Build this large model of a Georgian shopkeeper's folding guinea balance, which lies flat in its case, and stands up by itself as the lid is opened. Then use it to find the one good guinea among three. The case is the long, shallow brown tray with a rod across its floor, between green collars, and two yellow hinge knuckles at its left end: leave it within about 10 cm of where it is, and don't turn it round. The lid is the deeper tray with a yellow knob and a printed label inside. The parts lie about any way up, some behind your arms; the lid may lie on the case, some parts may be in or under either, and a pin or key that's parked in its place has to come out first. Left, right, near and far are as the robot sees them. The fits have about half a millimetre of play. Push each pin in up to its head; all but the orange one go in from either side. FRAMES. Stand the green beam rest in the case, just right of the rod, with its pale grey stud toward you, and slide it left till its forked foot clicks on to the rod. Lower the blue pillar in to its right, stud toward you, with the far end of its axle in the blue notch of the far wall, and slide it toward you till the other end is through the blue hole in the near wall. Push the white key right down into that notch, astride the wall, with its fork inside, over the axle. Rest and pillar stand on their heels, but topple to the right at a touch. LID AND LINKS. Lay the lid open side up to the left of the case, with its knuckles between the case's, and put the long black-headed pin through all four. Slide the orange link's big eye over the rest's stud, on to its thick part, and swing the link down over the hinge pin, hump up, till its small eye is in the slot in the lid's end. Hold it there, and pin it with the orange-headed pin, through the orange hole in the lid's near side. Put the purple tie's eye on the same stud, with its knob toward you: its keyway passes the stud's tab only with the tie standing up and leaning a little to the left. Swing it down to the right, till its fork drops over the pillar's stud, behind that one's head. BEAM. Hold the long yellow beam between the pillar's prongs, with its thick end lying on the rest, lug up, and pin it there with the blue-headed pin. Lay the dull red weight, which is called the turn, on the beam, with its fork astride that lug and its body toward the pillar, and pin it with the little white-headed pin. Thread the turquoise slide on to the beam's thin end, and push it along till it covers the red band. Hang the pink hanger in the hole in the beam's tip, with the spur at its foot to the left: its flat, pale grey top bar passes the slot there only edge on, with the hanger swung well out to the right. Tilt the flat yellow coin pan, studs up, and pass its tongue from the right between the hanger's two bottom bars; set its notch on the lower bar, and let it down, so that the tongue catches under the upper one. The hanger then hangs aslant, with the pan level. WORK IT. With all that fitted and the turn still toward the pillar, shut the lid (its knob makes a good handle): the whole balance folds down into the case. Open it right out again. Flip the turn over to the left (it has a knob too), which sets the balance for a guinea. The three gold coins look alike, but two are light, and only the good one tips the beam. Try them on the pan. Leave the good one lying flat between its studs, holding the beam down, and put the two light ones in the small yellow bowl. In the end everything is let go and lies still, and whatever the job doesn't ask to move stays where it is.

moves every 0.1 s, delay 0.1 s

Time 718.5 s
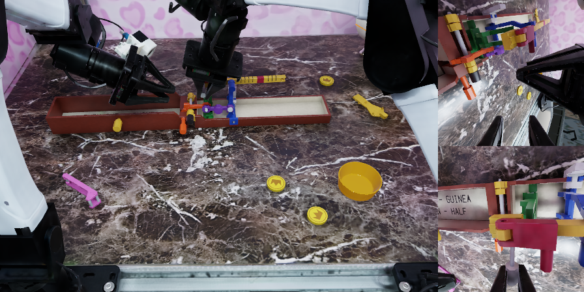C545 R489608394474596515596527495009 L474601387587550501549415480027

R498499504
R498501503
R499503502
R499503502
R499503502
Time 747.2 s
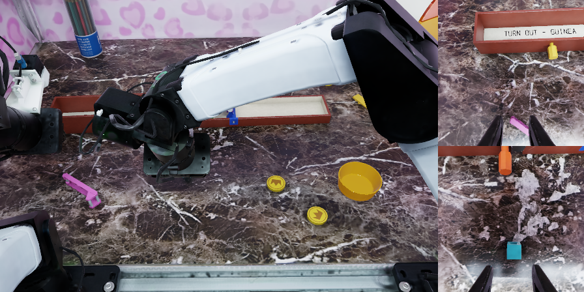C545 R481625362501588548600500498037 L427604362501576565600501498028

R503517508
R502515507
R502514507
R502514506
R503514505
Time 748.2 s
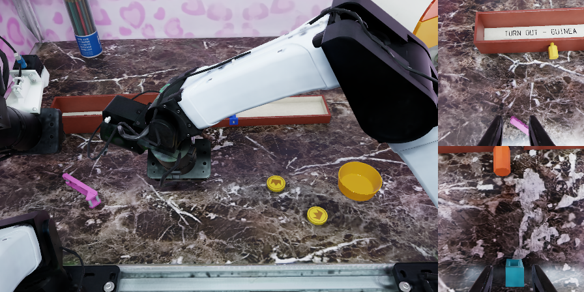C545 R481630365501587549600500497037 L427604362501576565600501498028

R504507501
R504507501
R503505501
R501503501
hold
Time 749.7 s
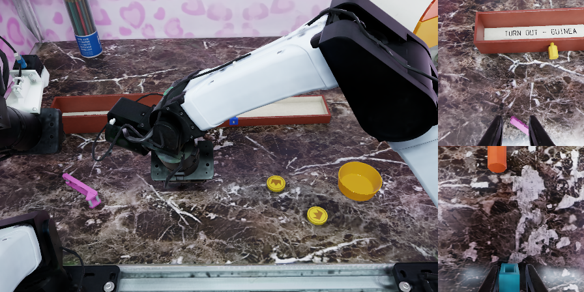C545 R482632365501588548600499499022 L427604362501576565600501498028

R500499500500500500490
R499499500500500500491
R499499500500500501492
R499499500500500501495
R499499500500500501495
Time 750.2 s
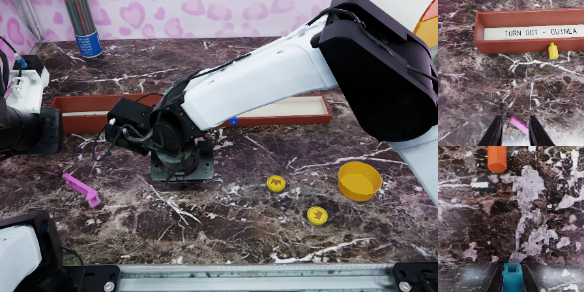C545 R482632365501588548600499499015 L427604362501576565600501498028

R500499500500500500505
hold
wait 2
R499485498
R499471496
R502457495500498501500
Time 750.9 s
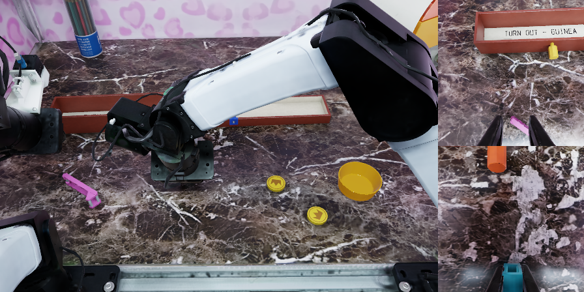C545 R483631365502588547600498499015 L427604362501576565600501498028

R506446495500497501500
R509445494500496502500
R519448496499492501500
R528456498498488499500
R535466498498487497500
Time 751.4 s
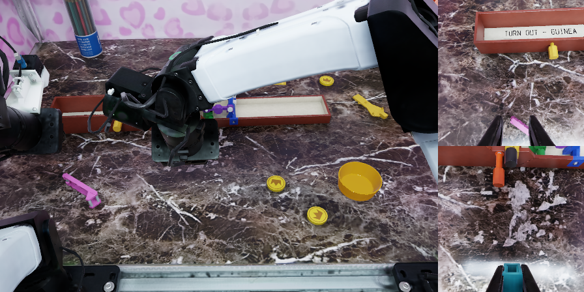C545 R486616363498589546600499506015 L427604362501576565600501498028

R534474502497486496500 L515501501501498497500
R529479503497484496500 L530501503501497493500
R526482503497483496500 L541501504502495490500
R518485501498486498500 L526503503501491491500
R517484502498486499500 L523506503501487491500
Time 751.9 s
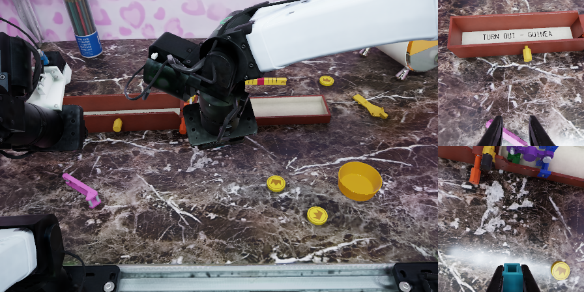C545 R499610365497591541597493521015 L440603363510575565599494492028

R518484504498485499500 L524508504501485490500
R521483505497483498500 L535509505500487489500
R515484505499487500500 L522509504500487491500
R514484504499486500500 L519508506501485491500
R516487504498485499500 L523505507502485490500
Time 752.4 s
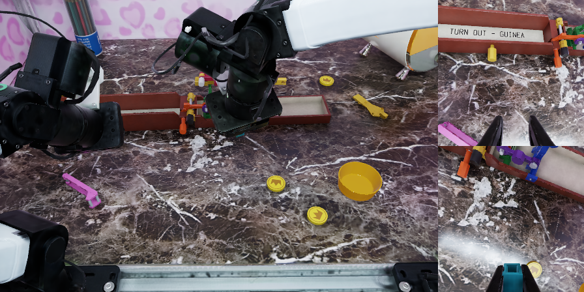C545 R507607368495593537593491535015 L453604364513574566598483501028

R519487505497483498500 L534505507502487489500
R515487505498487499500 L523505506501488492500
R515488504498486499500 L522500509503486490500
R516489504498484499500 L527495511505486489500
R519489505497482498500 L538494512506488487500
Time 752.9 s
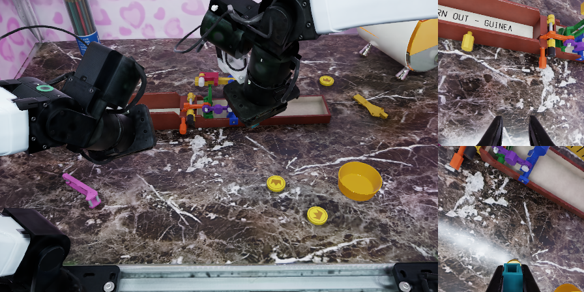C545 R513605370492594532586490550015 L466607365515574565596473509028

R515489504498486499500 L528494511506489490500
R514489504498486499500 L526495511505488489500
R514490504498484499500 L529492511506488488500
R516489506497482498500 L538493512505489488500
R513489505498486499500 L528495509504491490500
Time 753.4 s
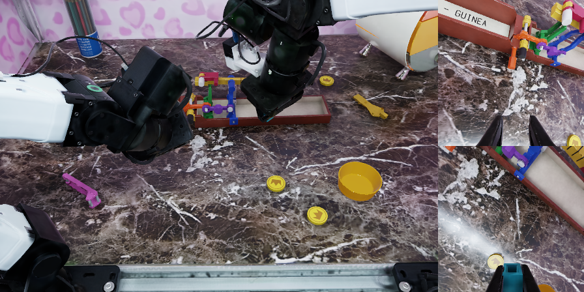C545 R520604374491596527577490564015 L481608367519571568591462515028

R511489506498486500500 L527496509504490490500
R510487508498484500500 L530496509504489489500
R511486511498483500500 L539498509504489489500
R507487510499486501500 L528498507504491491500
R507491509498485500500 L526497508504491490500
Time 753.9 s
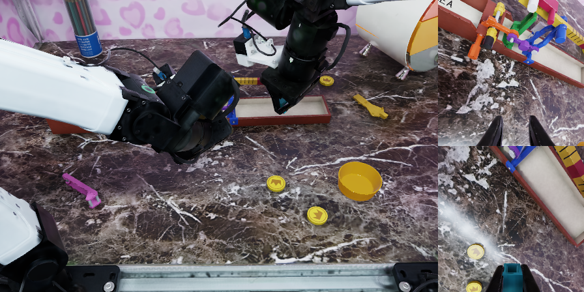C545 R527602379491597522566490574015 L496608368522568570585451521028

R508495509497484499500 L528497508504490490500
R509496512496482498500 L538498509504490489500
R507497510497486499500 L528499506503492492500
R507498510497486499500 L526499507503491492500
R507498509496484499500 L528499507503491491500
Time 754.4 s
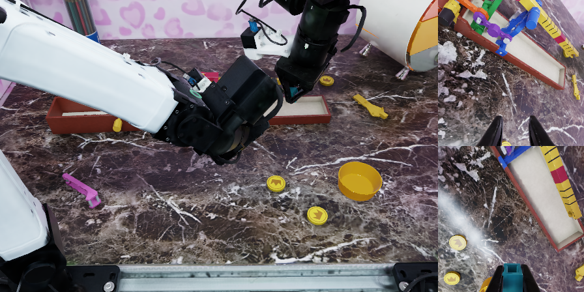C545 R531602384490598518554490583015 L509607371525564573576441526028

R508498513496483498500 L537501508503491490500
R506499510496486499500 L526502505503493493500
R506500510496486499500 L525502506503492493500
R506501510495484498500 L528501506503491492500
R507501515495483498500 L537502507503491491500
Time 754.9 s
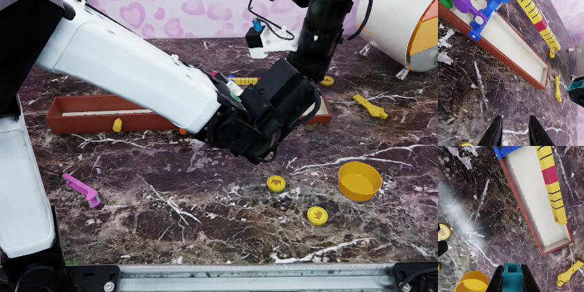C545 R535603390491599513539492592015 L524607373527559576566431530028

R506501510496487499500 L526503505502492494500
R508504513495484498500 L509503503502494497500
R507505515494482498500 L496503502502495500500
R505505517495483498500 L492504502502496502500
R504508514495485498500 L493505501501497503500
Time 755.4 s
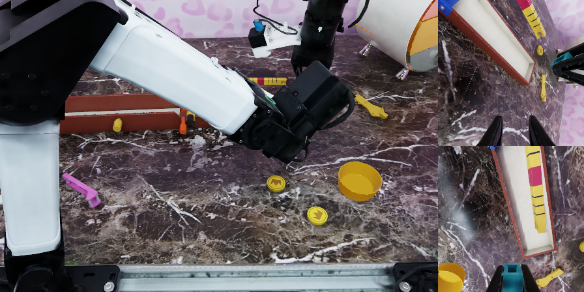C545 R538605399494599508523494597015 L532607374528556578559426532028

R502507508495487499500 L493505501501498503500
R499505508496489499500 L493506500501498503500
R498505506496491500500 L494506500501498503500
R499504505496493500500 L494506499500499503500
R500503504496495500500 L495507499
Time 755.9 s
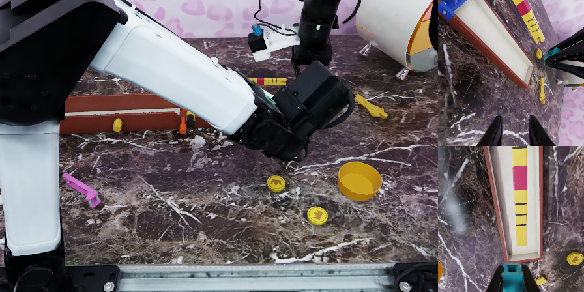C545 R539609404495600505511496599015 L532606374526555579559426532028

R500503503496495500500 L496506498
R499503503496495500500 L497506498
R499504502496495500500 L498504499
R500502500496497500500 L499503499
R500501497497498500500 L499502499
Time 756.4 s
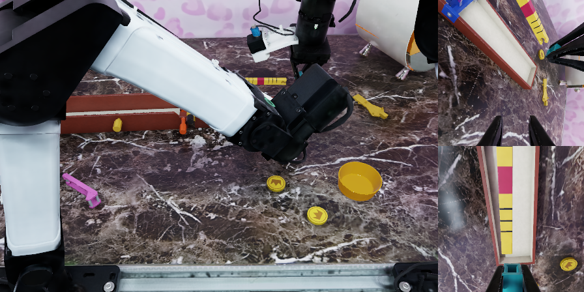C545 R539610407496600503506497600015 L531608374525556579560427532028

R500499496497499501500
R500499496
R500499496
R500499496
R499499497
